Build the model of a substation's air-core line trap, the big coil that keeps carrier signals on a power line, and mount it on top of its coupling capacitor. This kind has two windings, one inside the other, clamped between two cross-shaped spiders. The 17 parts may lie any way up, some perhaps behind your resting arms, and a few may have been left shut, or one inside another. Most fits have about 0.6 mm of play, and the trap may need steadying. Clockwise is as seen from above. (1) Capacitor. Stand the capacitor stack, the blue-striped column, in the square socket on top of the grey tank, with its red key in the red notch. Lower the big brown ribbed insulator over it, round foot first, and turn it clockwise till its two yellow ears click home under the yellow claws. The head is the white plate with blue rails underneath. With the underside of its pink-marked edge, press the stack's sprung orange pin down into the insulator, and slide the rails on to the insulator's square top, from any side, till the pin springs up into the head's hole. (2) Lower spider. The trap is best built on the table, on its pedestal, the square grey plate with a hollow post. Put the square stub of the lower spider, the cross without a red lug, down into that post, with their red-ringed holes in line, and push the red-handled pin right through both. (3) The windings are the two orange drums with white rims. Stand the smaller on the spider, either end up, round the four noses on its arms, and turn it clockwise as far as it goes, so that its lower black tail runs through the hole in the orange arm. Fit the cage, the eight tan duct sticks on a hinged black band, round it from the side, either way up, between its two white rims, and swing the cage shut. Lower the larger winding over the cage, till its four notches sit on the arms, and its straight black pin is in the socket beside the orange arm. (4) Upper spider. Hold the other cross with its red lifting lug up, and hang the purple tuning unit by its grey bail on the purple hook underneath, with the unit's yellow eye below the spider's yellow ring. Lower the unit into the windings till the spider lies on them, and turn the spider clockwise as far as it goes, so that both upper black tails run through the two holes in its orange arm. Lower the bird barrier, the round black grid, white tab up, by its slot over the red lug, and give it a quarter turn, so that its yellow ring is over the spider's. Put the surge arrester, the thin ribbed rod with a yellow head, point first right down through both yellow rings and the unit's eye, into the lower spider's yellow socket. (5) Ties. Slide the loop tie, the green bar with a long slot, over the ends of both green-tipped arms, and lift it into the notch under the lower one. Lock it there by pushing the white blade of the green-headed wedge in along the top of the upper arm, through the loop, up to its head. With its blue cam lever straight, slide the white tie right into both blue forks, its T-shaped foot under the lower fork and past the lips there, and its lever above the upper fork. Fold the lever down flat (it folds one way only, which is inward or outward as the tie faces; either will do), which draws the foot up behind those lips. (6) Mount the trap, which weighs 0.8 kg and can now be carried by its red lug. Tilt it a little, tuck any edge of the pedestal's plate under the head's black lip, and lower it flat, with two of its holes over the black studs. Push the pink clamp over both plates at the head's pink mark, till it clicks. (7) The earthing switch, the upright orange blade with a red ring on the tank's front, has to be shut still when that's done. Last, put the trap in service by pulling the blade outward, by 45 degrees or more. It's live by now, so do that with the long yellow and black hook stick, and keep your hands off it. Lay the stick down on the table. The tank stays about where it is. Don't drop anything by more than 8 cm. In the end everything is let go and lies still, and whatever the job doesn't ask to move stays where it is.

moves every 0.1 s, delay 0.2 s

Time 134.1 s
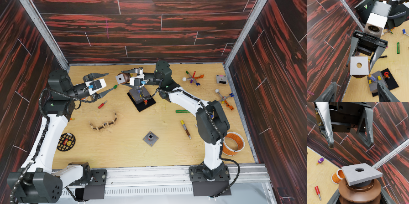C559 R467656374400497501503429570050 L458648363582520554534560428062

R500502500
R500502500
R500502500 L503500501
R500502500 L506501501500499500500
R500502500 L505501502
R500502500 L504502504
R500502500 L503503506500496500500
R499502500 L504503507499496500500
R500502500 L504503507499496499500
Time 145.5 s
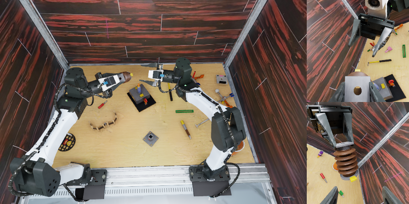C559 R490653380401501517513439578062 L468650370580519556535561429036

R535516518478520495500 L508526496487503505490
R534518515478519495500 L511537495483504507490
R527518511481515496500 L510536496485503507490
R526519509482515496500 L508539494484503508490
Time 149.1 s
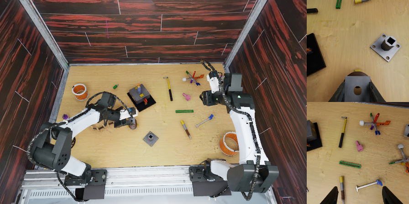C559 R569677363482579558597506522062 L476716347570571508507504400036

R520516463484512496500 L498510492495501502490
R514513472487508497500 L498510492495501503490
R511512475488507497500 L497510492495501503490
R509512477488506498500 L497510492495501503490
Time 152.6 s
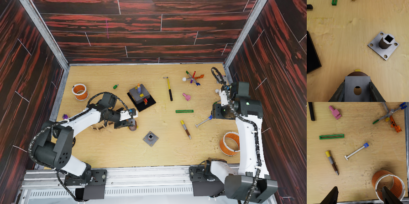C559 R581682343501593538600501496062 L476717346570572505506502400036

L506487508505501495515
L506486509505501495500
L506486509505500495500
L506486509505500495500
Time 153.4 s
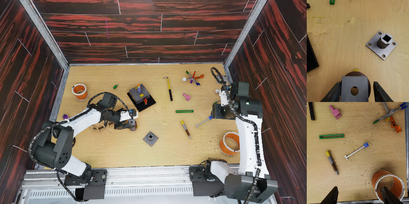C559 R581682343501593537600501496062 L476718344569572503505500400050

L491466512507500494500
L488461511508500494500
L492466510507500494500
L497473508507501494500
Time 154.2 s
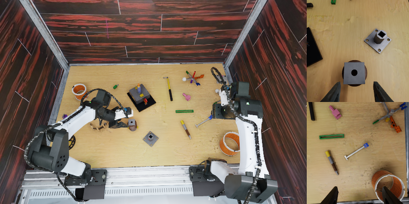C559 R581682343501593538600501496062 L470713344569573503505499400050

L504481512507500494500
L504481512507499494500
L504480512507499494500
L504480512508499494500
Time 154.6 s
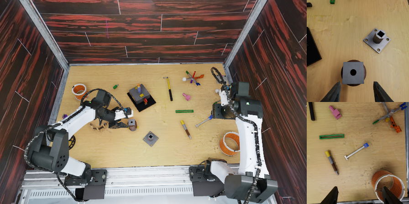C559 R581682343501593538600501496062 L470713344569573502504499400050

L504480512508499494500
L504480512507499494500
L504481512507499494500
L504481512507499494500
L504481512507499494500
L504481512507499494500
L504481512507499494500
L503482512507499494500
L503486511506499495500
L502492507504500497500
L502496504
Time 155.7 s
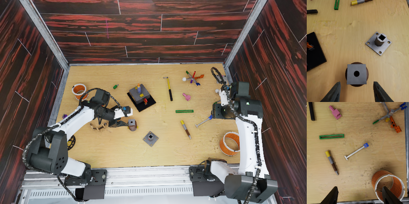C559 R581682343501593538600501496062 L471709345571570505505503400050

L501497504
L501497504
L501497504
L501497504
L498488502499498501525
L495478500496497503525
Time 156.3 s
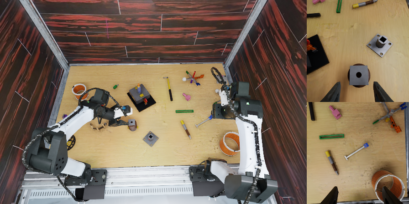C559 R581682343501593538600501496062 L471709346572569506505504400050

L495475495490493507514
L495479487485490512500
L495492481481486516500
L495502477479483519500
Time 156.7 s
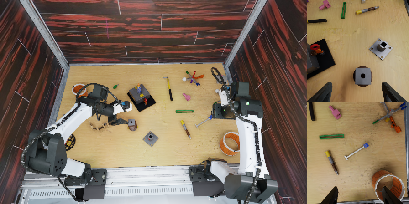C559 R581682343501593538600501496062 L471700348572569508507504400076

L494507478479480520500
L492508481481478520500
L492508484484477520500
L491508486486476521500
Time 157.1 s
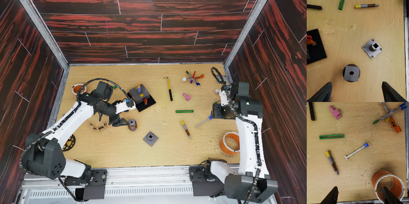C559 R581682343501593538600501496062 L473697343562578503520488403076

L491508487488475521500
L490508489490473521500
L489509491492472520500
L488508492495471519500
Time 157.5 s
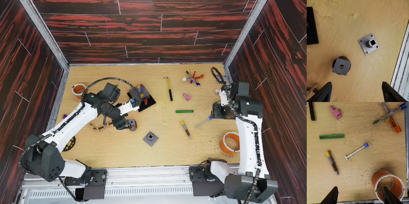C559 R581682343501593538600501496062 L474698338549587502539480410076

L489507495497471519500
L489506496499470518500
L489506498502469517500
L489506500504469516500
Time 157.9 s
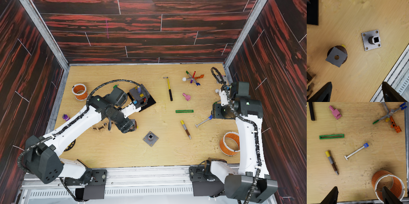C559 R581682343501593538600501496062 L474699334536593505561481423076

L489506501506468514500
L488506503507468513500
L489506504509468511500
L489507505511468510500
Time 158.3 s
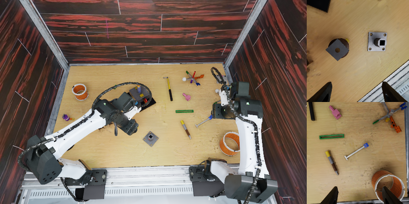C559 R581682343501593538600501496062 L475700332524596513580488441076

L490508507513468509500
L490510509514468507500
L491512511516469505500
L491513513517469504500
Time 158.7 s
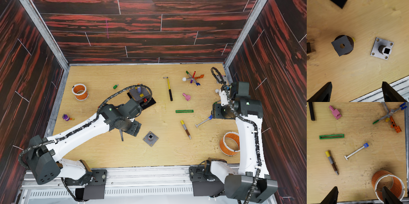C559 R581682343501593538600501496062 L476701331514596523593496462076

L492517516518471502500
L493520519519471501500
L490524521516477501500
L489524522513482502500
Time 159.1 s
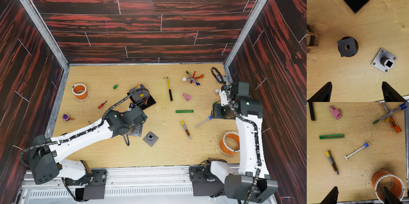C559 R581682343501593538600501496062 L477704332507593536599498486076

L488522521511487503500
L489520519509490504500
L487518517508492505500
L487515513507494506500
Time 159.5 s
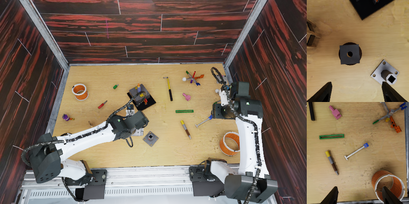C559 R581682343501593538600501496062 L477709336505590544600495500076

L487514511506495507500
L487515511505496507500
L486517511505496508500
L485519511504496508500
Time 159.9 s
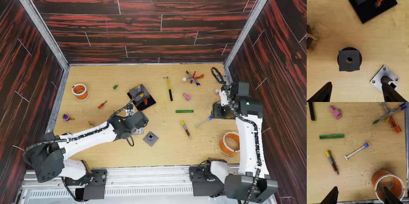C559 R581682343501593538600501496062 L478711338506589546600493502076

L486516509504497508500
L486513507504497508500
L487511505504498509500
L486511504504498509500
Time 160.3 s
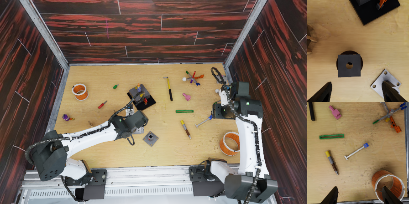C559 R581682343501593538600501496062 L478713340505588547600492504076

L486511504503498509500
L486510504503498509500
L486510504503498509500
L485510504503498509500
L485510504503498509500
L486510504503498509500
L486510504503498509500
L485510504503498509500
L486510504504498509500
L486510504504498509500
L485510504503498509500
L485510504503498509500
L485510504503498509500
L485510504503498509500
L485510504503498509500
L485510504503498509500
L486509503503498508500
L490505503503498506500
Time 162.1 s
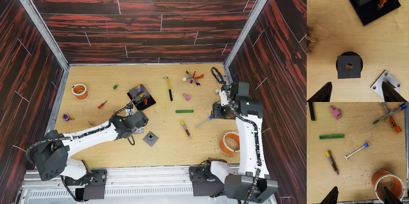C559 R581682343501593538600501496062 L477714340504588547600493504076

L494501503503499504500
L496499503503499503500
L497499502502499502500
L498500502
